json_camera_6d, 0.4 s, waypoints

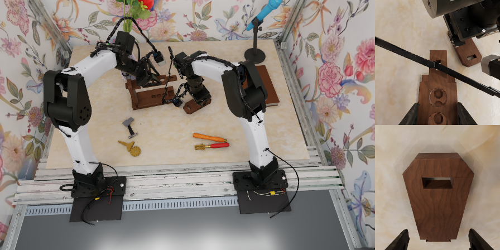R 51 -118 959, 16 38 91, -54 -74 40, 67. L -125 -192 892, 68 20 70, 20 87 -45, 46. Camera 829, -1 -47 -88
{"right": {"position": [0.051, -0.118, 0.959], "rotation": [-0.827, 0.556, -0.084, -0.538, -0.739, 0.405], "gripper": 0.067}, "left": {"position": [-0.125, -0.192, 0.892], "rotation": [0.703, -0.447, -0.553, 0.204, 0.872, -0.445], "gripper": 0.046}}

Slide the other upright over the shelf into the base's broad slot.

{"right": {"position": [0.054, -0.109, 0.977], "rotation": [-0.827, 0.556, -0.083, -0.535, -0.734, 0.418], "gripper": 0.067}, "left": {"position": [-0.125, -0.192, 0.892], "rotation": [0.703, -0.447, -0.554, 0.204, 0.872, -0.445], "gripper": 0.035}}
